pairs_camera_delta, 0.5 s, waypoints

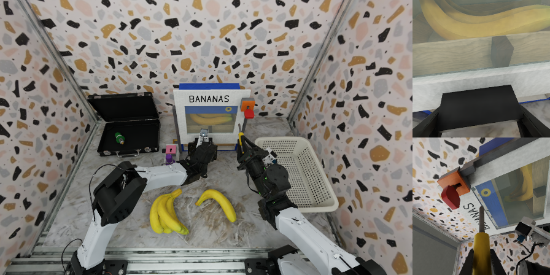R 124 11 652, -33 -81 49, -43 59 68, 19. L -12 30 863, 7 -48 87, 100 9 -3, 82. Camera 795, 1 -64 -77

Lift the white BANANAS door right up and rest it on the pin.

R: position x=+0 y=+0 z=+0 grip=-19 | L: position x=+1 y=-47 z=-54 rotation rx=+4.5 ry=+0.4 rz=-0.2 grip=-41
